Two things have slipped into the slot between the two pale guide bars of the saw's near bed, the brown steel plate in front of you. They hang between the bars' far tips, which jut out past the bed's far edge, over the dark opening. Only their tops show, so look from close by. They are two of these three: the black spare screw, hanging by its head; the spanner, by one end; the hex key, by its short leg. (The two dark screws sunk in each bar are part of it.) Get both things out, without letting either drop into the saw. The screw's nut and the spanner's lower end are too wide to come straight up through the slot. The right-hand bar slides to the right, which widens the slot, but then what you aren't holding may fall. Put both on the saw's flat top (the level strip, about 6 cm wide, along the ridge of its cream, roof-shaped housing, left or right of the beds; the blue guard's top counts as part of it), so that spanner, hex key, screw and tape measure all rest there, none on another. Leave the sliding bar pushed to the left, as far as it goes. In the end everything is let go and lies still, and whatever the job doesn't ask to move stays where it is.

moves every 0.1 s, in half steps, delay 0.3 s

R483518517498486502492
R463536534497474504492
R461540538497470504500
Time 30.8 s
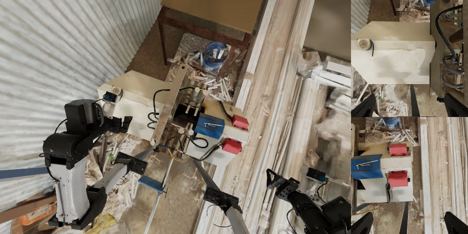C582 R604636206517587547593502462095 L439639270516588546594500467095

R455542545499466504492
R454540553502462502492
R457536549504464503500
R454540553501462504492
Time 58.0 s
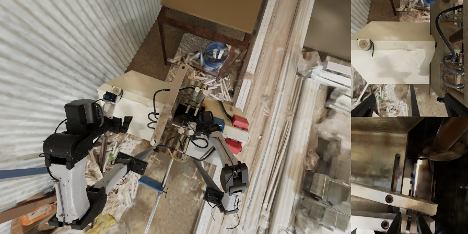C582 R521722257446584505523509597021 L439639270516588546594500467095

hold
hold
R502500498500500500491
R502500498500500500491
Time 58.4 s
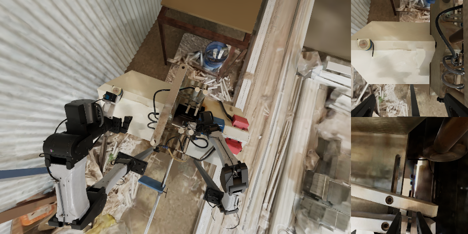C582 R521722257446584505523510597021 L439639270516588546594500467095

R502500498500500498487
R502500500500500498490
R504500501500500498494
R504500503
R504500503
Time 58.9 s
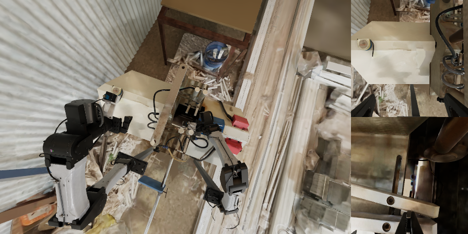C582 R521722257445583504523510597006 L439639270516588546594500467095

hold
R507488507
R508476514
R510470522
R511462530505500497496
R516464537509500497496
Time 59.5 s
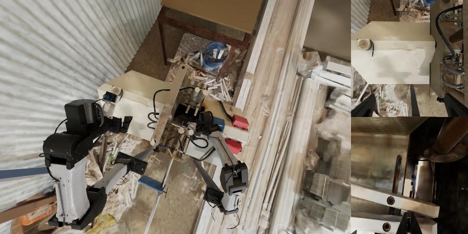C582 R521722257445583504523511597005 L439639270516588546594500467095

R517468540511500496496
R518474538511500496496
R518476538511498496496
R519476540511500496496
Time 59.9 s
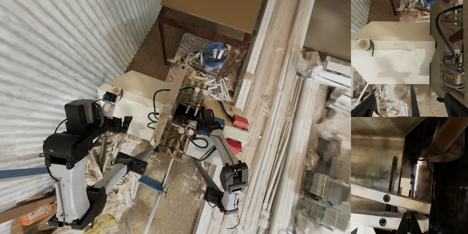C582 R522720260446584504523510597005 L439639270516588546594500467095

R524472545513500496496
R525468551515500497496
R525466551517500497496
R522466547517502497496
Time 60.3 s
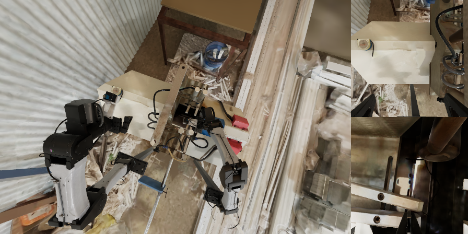C582 R523719262447585503522511597005 L439639270516588546594500467095

R518468538515500497496
R516470535513500496496
R516470533511500496496
R515474531511500498496
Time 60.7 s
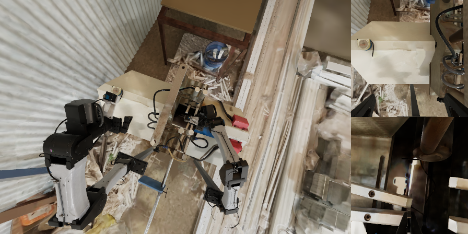C582 R525718266447585505522508597005 L439639270516588546594500467095

R511474526509500497496
R508476522508500499496
R505478517506500499496
R503478515506500499496
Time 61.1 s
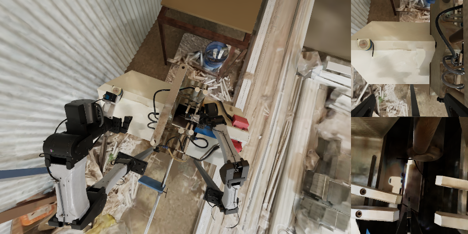C582 R527716270448585509523504597005 L439639270516588546594500467095

R503478515508500499496
R503478515508500499496
R503478515508500499496
R503478515508500499496
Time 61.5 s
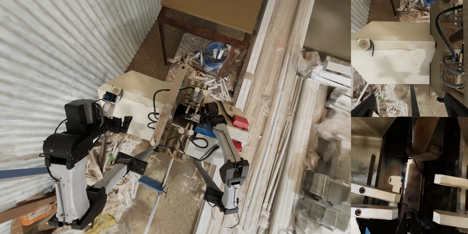C582 R527716270448585508523505597005 L439639270516588546594500467095

R503478515508500499496
R503478515508500499496
R501478514508500499496
R501478514508498501496
R500480512506498501496
R500482510
R499488504
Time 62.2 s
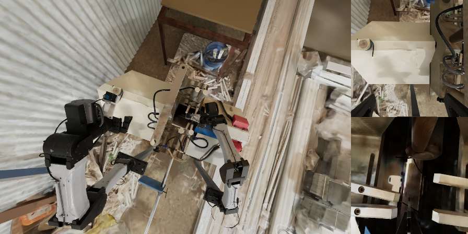C582 R527716271449586509523504597005 L439639270516588546594500467095

R500492502
R500494500
R500494500
R500494502
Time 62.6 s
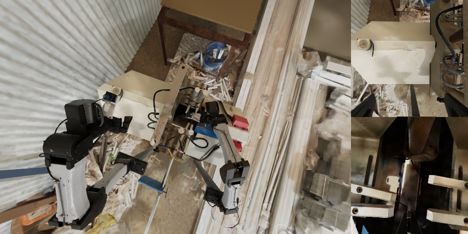C582 R527714272449585510523502597005 L439639270516588546594500467095

R500494502
R500494502
R500494502
R500494502
R500494502
R500494502
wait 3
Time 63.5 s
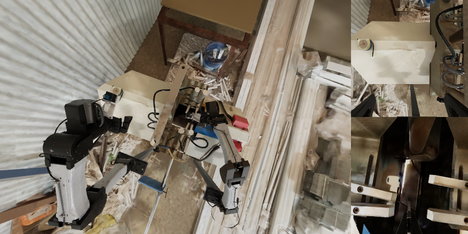C582 R528714272449585510523502597005 L439639270516588546594500467095

hold
R500454498502504502509
R501408496504506503500
R501364496505508505500
R502324500509510506500
R500350502511508506500
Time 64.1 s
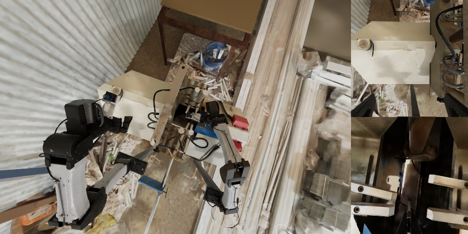C582 R528713272449585509523503597005 L439639270516588546594500467095

R506360491507510507500
R510374479499510506500
R538386470499510514500
R564386463506510521500
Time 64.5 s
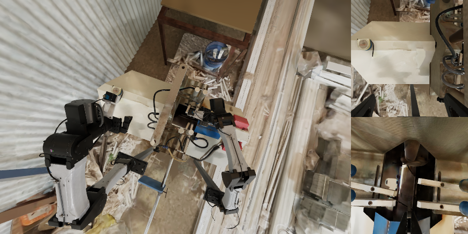C582 R528694274448584516525497597005 L439639270516588546594500467095

R584416452506510525500
R585432456508506524500
R571444466514502525500
R536460478515496521500
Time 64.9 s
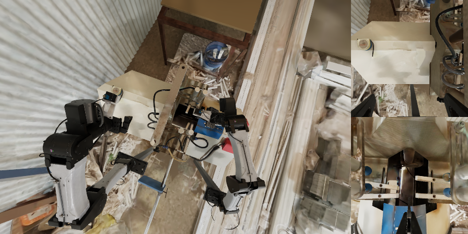C582 R536679271445581519531499595005 L439639270516588546594500467095

R535468474515496517500
R539468475516494515500
R557466468518496513500
R547464478516498511500
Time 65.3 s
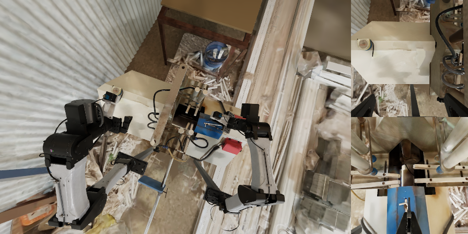C582 R551675266439576524537501593005 L439639270516588546594500467095

R548472472514498511500
R548478468514498511500
R554484461512498512500
R542482469510498510500
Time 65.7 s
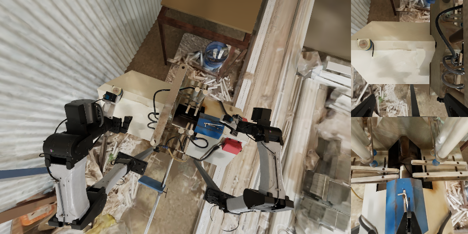C582 R561674263436572528539499592005 L439639270516588546594500467095

R548480470513498508500
R547482464512496510500
R555488457510496512500
R541486465508498510500
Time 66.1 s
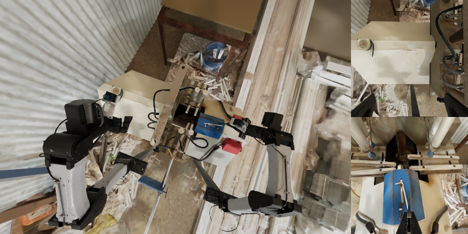C582 R572674260435569532541496591005 L439639270516588546594500467095

R543494465508498512500
R543504465508498512500
R543510463506498513500
R534530468502498513500
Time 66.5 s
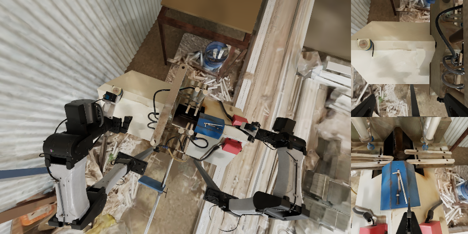C582 R583674256434566536542492590005 L439639270516588546594500467095

R521546475500496512500
R497564483496494511500
R486572489496494511500
R492568490498496510500
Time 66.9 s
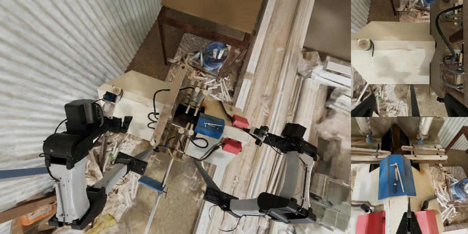C582 R593675252434564541543488589005 L439639270516588546594500467095

R501562492501498508500
R516550489501500508500
R531542483501500508500
R535540476506500501500
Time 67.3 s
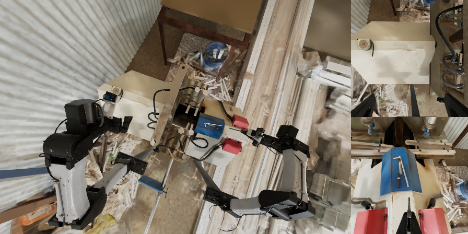C582 R594684250432563538541491591005 L439639270516588546594500467095

R534544470507500493500
R529558465511500482500
R529566463514500470500
R530574469516500458500
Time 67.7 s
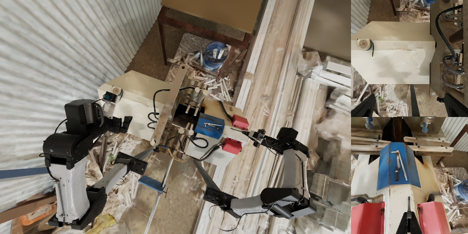C582 R599688248431559541543488590005 L439639270516588546594500467095

R531574477516502454500
R525558486513502462500
R527544497515504464500
R526534503516504466500
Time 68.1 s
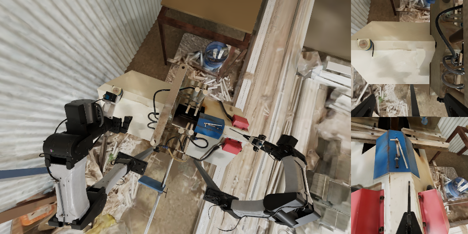C582 R603696243437561548543476587005 L439639270516588546594500467095

R524532500514506470500
R522528500511506474500
R522526502509506475500
R520522502508508477500
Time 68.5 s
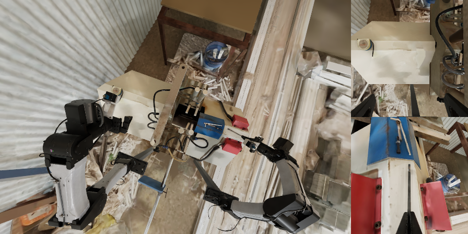C582 R605703242446564554540463584005 L439639270516588546594500467095

R518522501508508479500
R516520501506508481500
R516518501505508483500
R513514498501508486500
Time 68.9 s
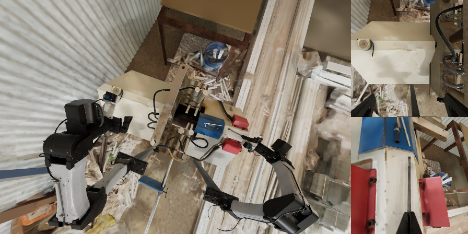C582 R606706243452565559537454581005 L439639270516588546594500467095

R509510496498508489500
R507506493496506491500
R503504492495506493500
R501504492495504495500
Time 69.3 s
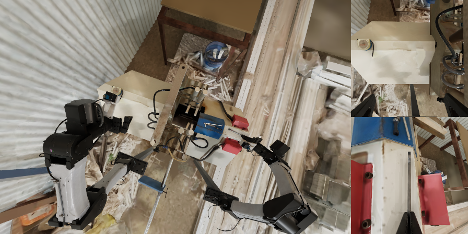C582 R608709244455564562536449578005 L439639270516588546594500467095

R499502492497504495500
R499502492497504495500
R499502492497504495500
R499502492495504495500
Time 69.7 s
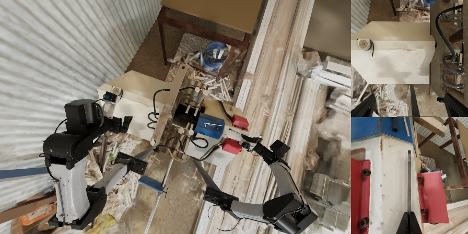C582 R608709244457565563535448578005 L439639270516588546594500467095

R499502492494504497500
R500502490494504497500
R500502490494504497500
R499502492494504497500
R499502492494504497500
R499502492494504497500
R499502492494504497500
R499502492494504497500
R499502492496504497500
R497502491
R497504493
R497504495
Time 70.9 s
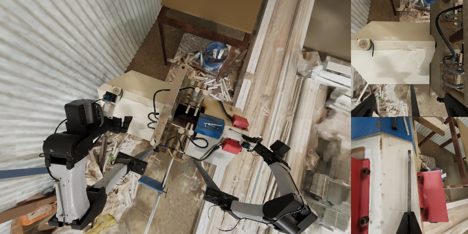C582 R609709244458566563536449578005 L439639270516588546594500467095

R498504498
R498504498
R498504498
R498504498
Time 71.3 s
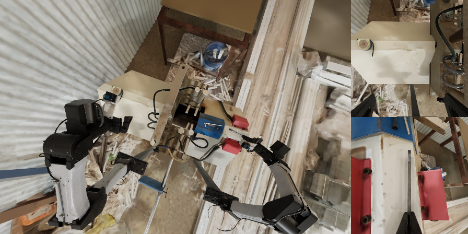C582 R609709243459566563536449578005 L439639270516588546594500467095

R498502498498500500517
R500500498498500500516
R498494498500500500510
R498492498
R499470484
R497448471502502502500
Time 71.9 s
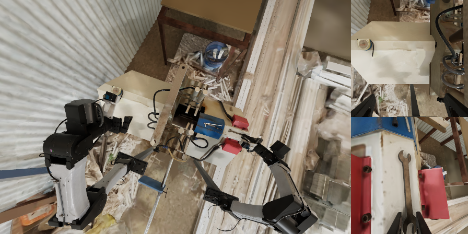C582 R609709243460567562536449578020 L439639270516588546594500467095

R495430460
R493424458
R464438461496500511500
R434452462486500520500
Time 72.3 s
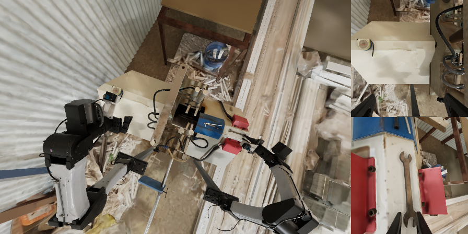C582 R610705241462568562537450578021 L439639270516588546594500467095

R438474471486500520500
R425482478482500523500
R416490483479502527500
R402490482476502530500
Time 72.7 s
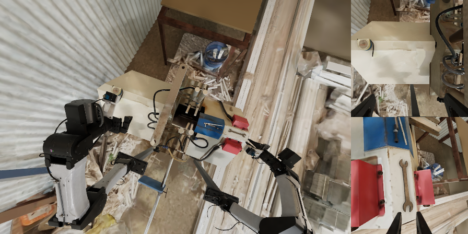C582 R607695235463569562539451578021 L439639270516588546594500467095

R423490486481502525500
R427492487481504525500
R423498486481504525500
R405500485479504529500
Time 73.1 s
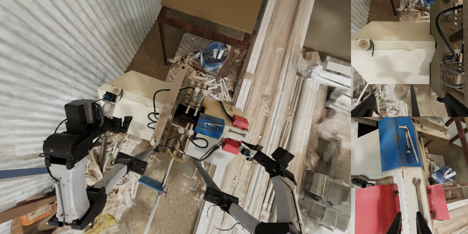C582 R595693233456571555543462582021 L439639270516588546594500467095

R426496491484502523500
R430500491486500520500
R428508491489498518500
R411514488488492520500
